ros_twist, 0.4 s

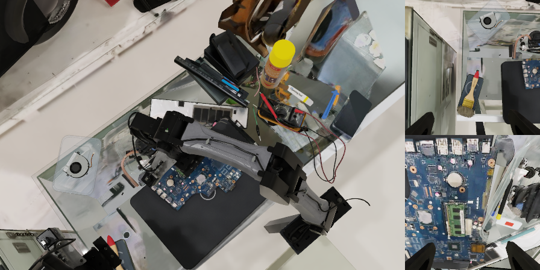R 374 -24 103, 0 1 -100, 98 19 0, 87. L 283 282 285, 43 3 -90, 3 -100 -2, 91. Camera 161 59 1133, 20 -16 -97, -62 -78 0

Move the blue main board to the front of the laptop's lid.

right_twist: {linear: {x: 0.000, y: -0.001, z: -0.009}, angular: {x: 0.00, y: 0.00, z: 0.00}}
right_gripper: {position: 0.086}
left_twist: {linear: {x: 0.001, y: 0.000, z: 0.000}, angular: {x: 0.00, y: 0.00, z: 0.00}}
left_gripper: {position: 0.092}
